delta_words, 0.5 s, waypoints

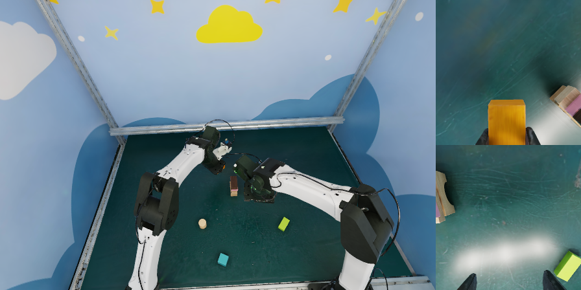R 132 729 360, 8 97 22, 99 -5 -13, 62. L -22 750 512, 27 93 26, 72 -2 -69, 27. Camera 832, -2 76 65, 100 3 0

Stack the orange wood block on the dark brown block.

R right 54 down 11 near 30 tipaway 5 cw 10 tipleft 1 close 1 L right 33 up 31 near 29 tipaway 3 ccw 21 tipright 1 close 27
